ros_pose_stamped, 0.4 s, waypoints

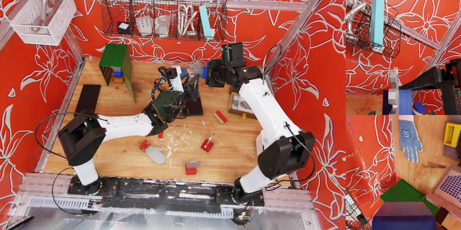R 431 -135 279, 65 36 -67, -71 -1 -70, 43. L 376 -74 312, 88 -45 15, -46 -76 46, 45. Camera -118 -13 857, 50 1 -86, 6 -100 2
right_pose: {position: {x: 0.4314, y: -0.1353, z: 0.2790}, orientation: {x: -0.696, y: 0.591, z: -0.142, w: 0.382}}
right_gripper: {position: 0.0434}
left_pose: {position: {x: 0.3759, y: -0.0739, z: 0.3120}, orientation: {x: 0.650, y: 0.005, z: 0.675, w: 0.349}}
left_gripper: {position: 0.0450}

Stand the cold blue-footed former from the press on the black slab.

right_pose: {position: {x: 0.4316, y: -0.1352, z: 0.2799}, orientation: {x: -0.696, y: 0.591, z: -0.143, w: 0.383}}
right_gripper: {position: 0.0002}
left_pose: {position: {x: 0.3970, y: -0.0790, z: 0.3106}, orientation: {x: 0.656, y: 0.003, z: 0.668, w: 0.350}}
left_gripper: {position: 0.0459}
